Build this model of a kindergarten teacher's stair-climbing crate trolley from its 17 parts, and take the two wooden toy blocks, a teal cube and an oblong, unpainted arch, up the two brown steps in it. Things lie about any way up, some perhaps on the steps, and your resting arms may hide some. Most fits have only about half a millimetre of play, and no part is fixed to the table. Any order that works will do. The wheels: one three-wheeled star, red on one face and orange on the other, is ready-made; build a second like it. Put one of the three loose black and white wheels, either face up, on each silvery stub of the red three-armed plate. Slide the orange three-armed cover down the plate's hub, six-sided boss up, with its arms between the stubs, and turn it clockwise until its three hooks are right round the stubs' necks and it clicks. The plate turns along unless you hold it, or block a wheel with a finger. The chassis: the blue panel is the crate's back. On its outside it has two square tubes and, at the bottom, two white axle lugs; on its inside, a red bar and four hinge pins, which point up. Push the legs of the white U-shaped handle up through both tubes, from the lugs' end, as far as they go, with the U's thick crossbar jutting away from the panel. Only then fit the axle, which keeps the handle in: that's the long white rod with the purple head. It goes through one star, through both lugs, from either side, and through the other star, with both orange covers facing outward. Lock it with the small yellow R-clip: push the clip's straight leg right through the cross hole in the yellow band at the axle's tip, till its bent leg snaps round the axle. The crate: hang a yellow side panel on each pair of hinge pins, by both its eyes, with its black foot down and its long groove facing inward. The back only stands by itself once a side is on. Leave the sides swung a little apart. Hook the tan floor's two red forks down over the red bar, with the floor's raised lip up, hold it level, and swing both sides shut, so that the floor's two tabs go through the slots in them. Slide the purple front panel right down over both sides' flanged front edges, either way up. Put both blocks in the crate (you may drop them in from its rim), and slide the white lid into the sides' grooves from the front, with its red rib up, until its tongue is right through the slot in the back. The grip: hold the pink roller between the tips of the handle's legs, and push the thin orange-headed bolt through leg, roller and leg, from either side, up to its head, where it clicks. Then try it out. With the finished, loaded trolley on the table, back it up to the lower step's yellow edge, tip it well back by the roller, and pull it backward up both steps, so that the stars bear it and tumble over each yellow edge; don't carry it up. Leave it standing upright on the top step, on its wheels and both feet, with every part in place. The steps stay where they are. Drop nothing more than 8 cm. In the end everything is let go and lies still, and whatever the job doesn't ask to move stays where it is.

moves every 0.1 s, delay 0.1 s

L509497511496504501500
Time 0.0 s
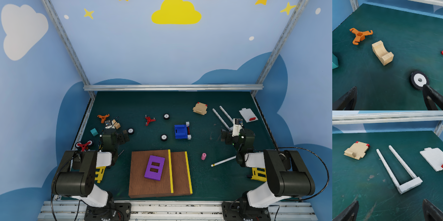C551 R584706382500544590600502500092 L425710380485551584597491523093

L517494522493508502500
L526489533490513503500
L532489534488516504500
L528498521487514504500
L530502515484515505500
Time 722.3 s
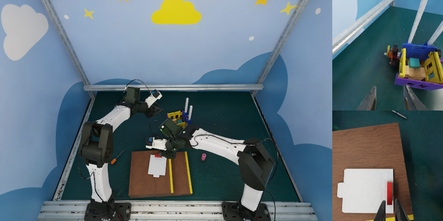C551 R486698341449586503506500600016 L487686405577551538544501410038

R501503500
R501503500
R500503500
R500503500
R500502500
R500502500
R500502500
R500502500
R500502500
R508493503500501500500
R516485506500503500500
R527481514500506500500
R533477518501508501500
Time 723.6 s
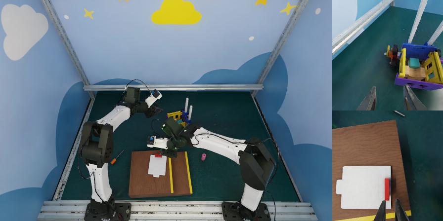C551 R489697343450587504508501600016 L487686405577551538544501410038

R527481514501506501500
R529489513500507500500
R532498513499508499500
R533501513498509499500
R538503515498511499500 L501500489499503503500
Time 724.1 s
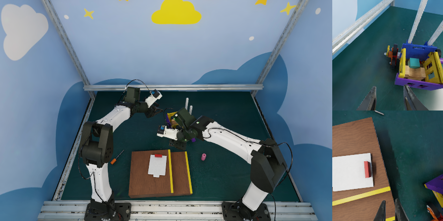C551 R502691353450586512522499598016 L487686405577551538544501410038

R538504514499511500500 L502501477499505507500
R534505511499510500500 L502501472498506508500
R531505511499510500500 L501498461498507511500
R528504512500509501500 L501489454500509513500
R524504510500508501500 L502485455501509512500
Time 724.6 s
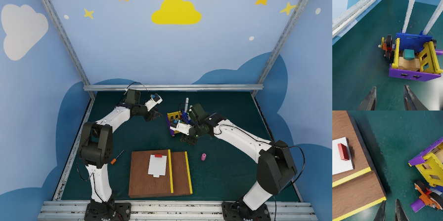C551 R516692359453587518536500593016 L486690397574559532540500408038

R515503506500505501500 L500486452501511513500
R505500501 L497493450500511514500
L495499448498511514500
R499500498 L494500445498512514500
R499500498 L494499444498513514500
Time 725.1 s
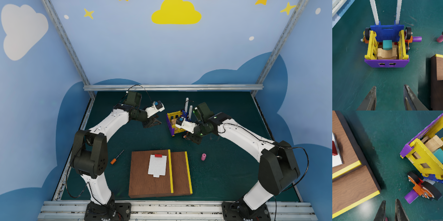C551 R520693361454587519540501592016 L485688382570568523528504404038

R499500498 L493499446498513514500
R499500498 L492499445498513514500
L491501444497514514500
L490503445496513513500
L489504445496514513500
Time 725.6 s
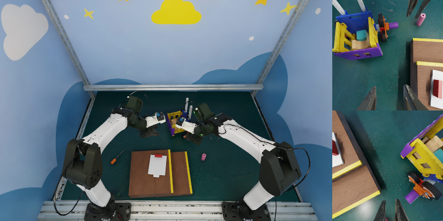C551 R520693361453586520540500592016 L483688365563577512513505401038

L489505447496513512500
L490505451497512511500
L491503458497511509500
L493505465498509508487
L495506471498507507487
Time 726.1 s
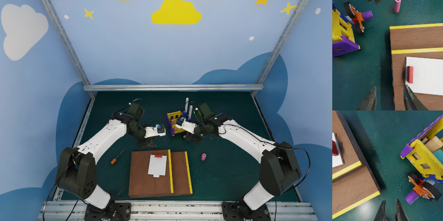C551 R520693361453586520540500592016 L481690352556583502500503400032

L496507473498506506492
L497505477498506505500
L497503480499505505500
L497502481499505504500
L497502481499505504500
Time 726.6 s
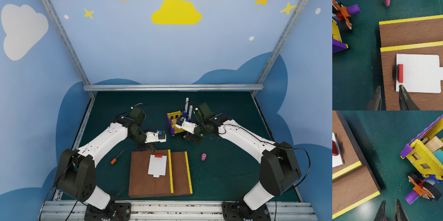C551 R520693361453586520540500592016 L481694347553585498496501400024

L497502481499505504500
L498500484500504504500
L498498486500503503500
L497496488500503503500
L497496490500502503500
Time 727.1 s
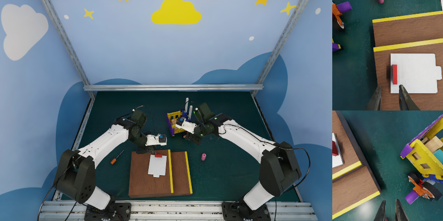C551 R520693361453586520540500592016 L481695345552585497493500400024

L497496490500502503500
L497496490500502502500
L497497490
L497499492
L498501494
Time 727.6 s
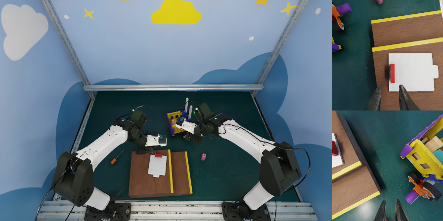C551 R520693361453586520540500592016 L481694343551586497492501400024

L499502497
hold
hold
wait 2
L503506500
L507512500
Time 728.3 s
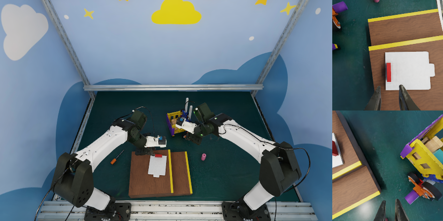C551 R520693361453586520540500592016 L480694342550587496492500400024

L510517501
L512516504
L511514507
L509512508
L508511509
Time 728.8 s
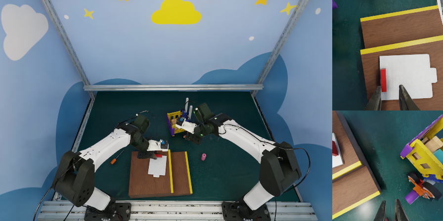C551 R520693361453586520540500592016 L483700340549587494489500401024

L508511508
L507508507
L507508506
L507508506
L507509506
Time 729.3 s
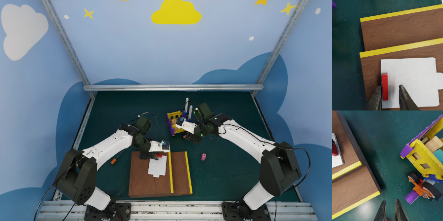C551 R520693361453586520540500592016 L485702340550587495489500401024

L505508506
L504505506
L504504506
L503503506
L503503505
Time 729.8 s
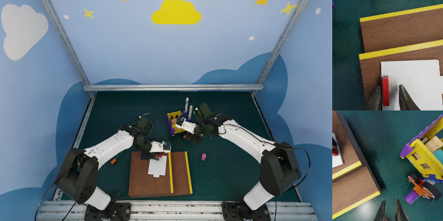C551 R520693361453586520540500592016 L485703341550587495490500401024

L503503505
L502503504
L502502503
hold
hold
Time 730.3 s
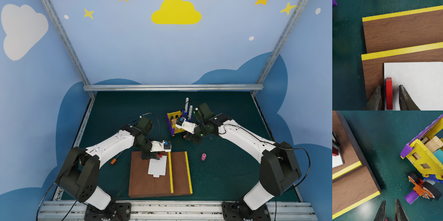C551 R520693361453586520540500592016 L486704342550586496491500400024

hold
hold
hold
L499500499500501500488
L499500499500501500488
L500500499500501500493
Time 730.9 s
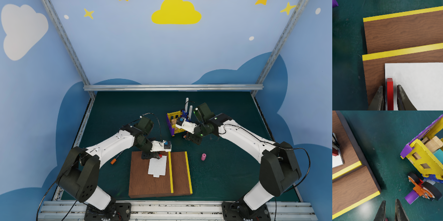C551 R520693361453586520540500592016 L486704342550586496492500400013

hold
hold
hold
L500500499500501500489
L500500499500501500489
L500500499500501500493
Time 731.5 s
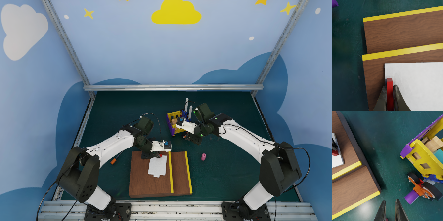C551 R520693361453586520540500592016 L486704342550586496492500400008

L500500499500501500494
L500500499500501500494
L500493500
L500487500500500500493
L500480500
L501473502
L502475503
L501480503
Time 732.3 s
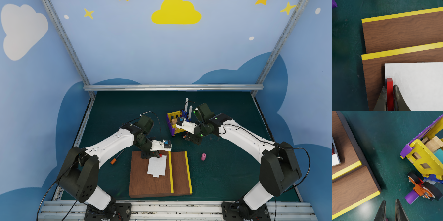C551 R520693361453586520540500592016 L486702341549587494491499400008

L500486501
L501487502
L502486503503499498493
L502486504503499498493
L502487504503499498493
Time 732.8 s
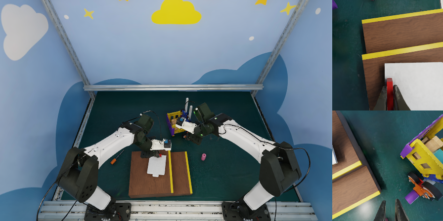C551 R520693361453586520540501592016 L486700341549587494491498400008

L502491503
L501496501
hold
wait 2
R511493497500502500500 L500486503499497501493
R522486494500504500500 L499472506499494502493
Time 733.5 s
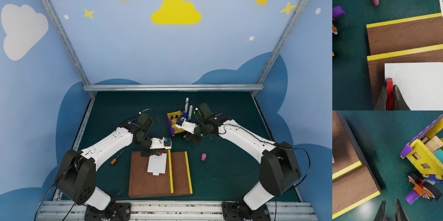C551 R520693361453586520540501592016 L486697342550587496491500400008

R532480490500506500500 L498468511498489504493
R538476488500507500500 L495474511496485506493
R531483489499505500500 L492488506494486507493
R530487485498504499500 L491496506493484508493
R531490481497504499500 L491500508493483508493
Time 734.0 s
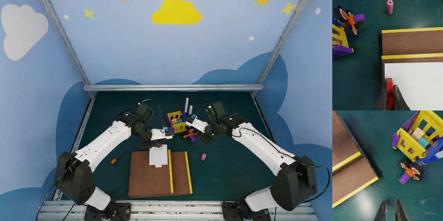C551 R532684358454585526548499588016 L486684347548588503504501400008

R531491480497504499500 L493502510494483508493
R532487478498504499500 L493503515494480508493
R531487476498504500500 L493504517494477508493
R523494480497502500500 L494506514495481507493
R513499486 L493505516496480507493
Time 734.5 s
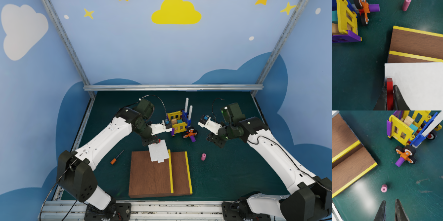C551 R544678351457585530556499583016 L484681351541591508526497403008

R503504493497498499500 L492505517496478507493
R500506497497498499500 L492504522497474507493
R500505498 L491504523497472507493
R499505499 L491505523497471507493
R499505500 L490506523498471506493
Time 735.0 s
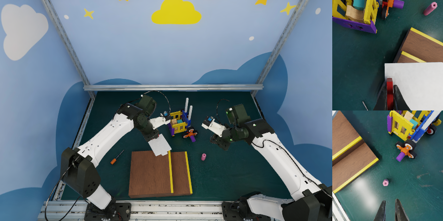C551 R546677348458586529556500583016 L482680357531594517554497416008

R499504500 L490506523499471506493
R499504500 L490506524500470505493
R499503500 L490505525501470505493
L490506525502470504493
L490506525502470504493
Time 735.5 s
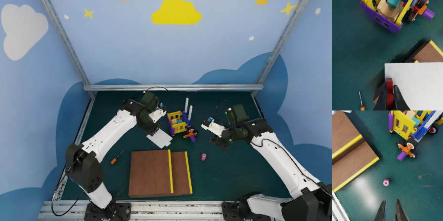C551 R546678348458586527555501583016 L480679364521595525577500436008

L490506525503470503493
L491506526504470503493
L490506525505470502493
L491506526506470502493
L491506527507470501493
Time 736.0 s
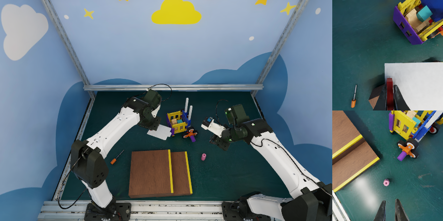C551 R546678348458586527555501584016 L477679371508594533595503469008

L492506528509470501493
L491507529510471500493
L493509530511471500493
L494511531512471499493
L497516529512474499493
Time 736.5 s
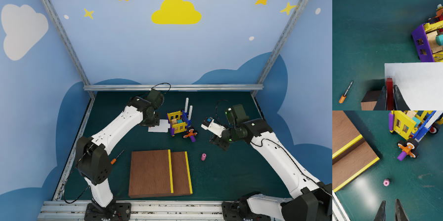C551 R546678348458586527555501584016 L475681376497592539600503499008

L499518526511478500493
L500520522509483500493
L498523519507486501493
L497522515505489502493
L497520513504492503493
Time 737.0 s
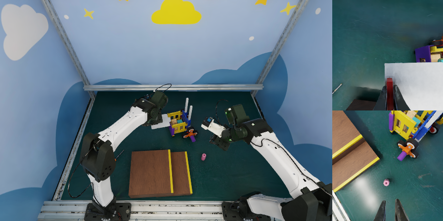C551 R546678348458586527555501584016 L476685382491588546598499522008

L498518511504494503493
L499519509503496503493
L498521508502496504493
L498520508502497504493
L497518508502497504493
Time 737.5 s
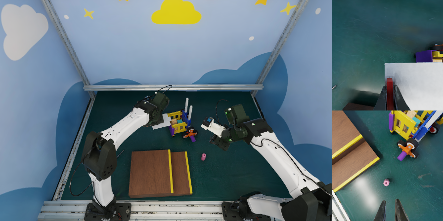C551 R546678348458586527555501584016 L477688384490588547597497525008

L497516507502498504493
L496513507502498504493
L496513506501498504493
L496513506501498504493
L496513506501498504493
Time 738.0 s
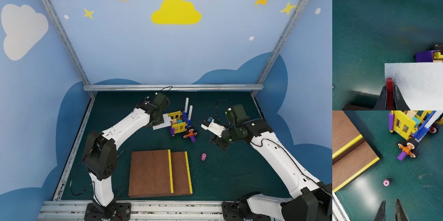C551 R546678348458586527555501584016 L478688384490587548597497526008

L496512504501498504493
L497507503501499503493
L498501502
L500498502
hold
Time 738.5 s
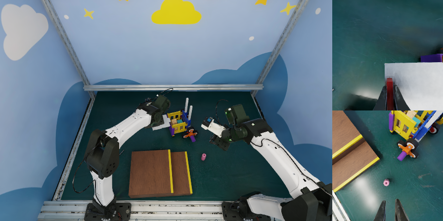C551 R546678348458586527555501584016 L476692385486586548596500527008

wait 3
L501503499
L501506500
L501506500
L501507501
L503508501
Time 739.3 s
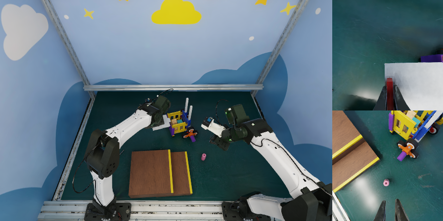C551 R546678348457586527555501584016 L477692385486586549596500527008

L502508501
L503507501
L504504501
L503503501
L503502501
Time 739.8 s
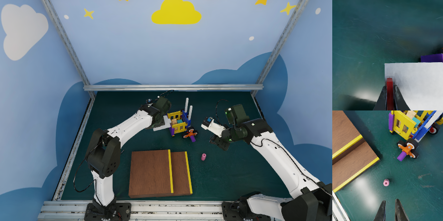C551 R546678348457586527555501584016 L478694385486586549596501527008

hold
hold
hold
hold
hold
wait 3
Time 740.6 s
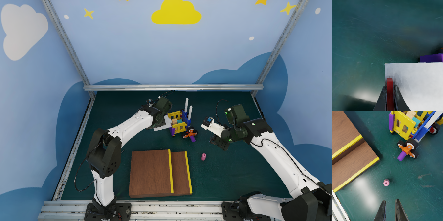C551 R546678348457586527555501584016 L478694386486586549596500527008

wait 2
L500500500
L502500501
L503500501
L503500500
L503500499
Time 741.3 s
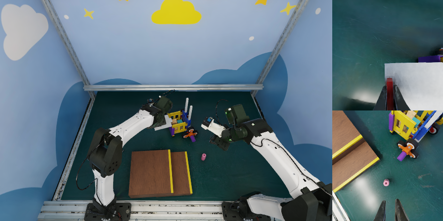C551 R546678348457586527555501584016 L479694387486586549596500527008

L503500499
L504500499
L504501499
L504501499
L503501499
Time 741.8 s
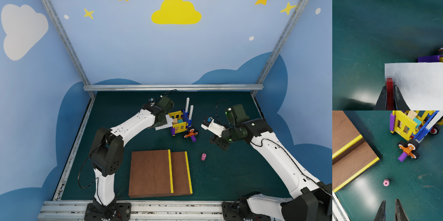C551 R546678348457586527555501584016 L481694387486586549596500527008

L503501498
L503501498
L502501498
L501501498
L500501497
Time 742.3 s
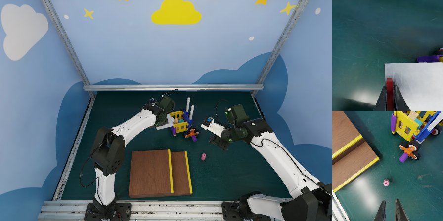C551 R546678348457586527555501584016 L482694388486586549596500527008

L500501497
L500501497
L500501498
L500501498
L500501498
L500501498
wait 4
L504500500
L507500502
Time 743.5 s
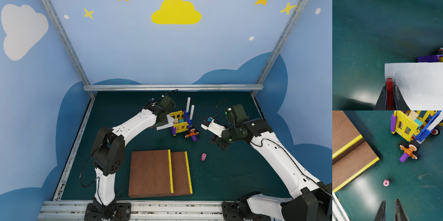C551 R546678348457586527555501584016 L482694387486586549596500527008

L511500504
L514501505
L515501505
L515501505
L514501505
